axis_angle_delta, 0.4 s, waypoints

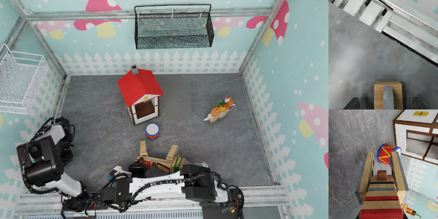R 133 49 134, 81 -12 -57, 58 5 82, 31. L 189 459 19, -29 41 -87, 84 55 -2, 61. Camera -105 -27 986, 51 -3 -86, -3 -100 2

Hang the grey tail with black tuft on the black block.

right position: 0.0 0.0 0.0; gripper: 0.0
left position: 0.1 0.4 -0.6; rotation: 0.22 -0.93 0.30 0.8; gripper: 6.1
